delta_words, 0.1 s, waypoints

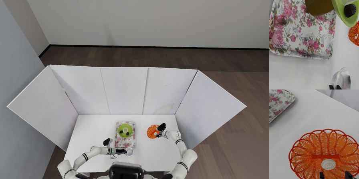R 289 1262 519, -23 90 37, 80 -4 59, 46. L -51 1250 333, 71 69 13, 68 -72 14, 6. Camera 1339, 2 74 67, 100 -3 0

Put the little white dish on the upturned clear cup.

R right 0 tipaway 1 open 1 L left 21 up 52 away 84 ccw 4 close 6
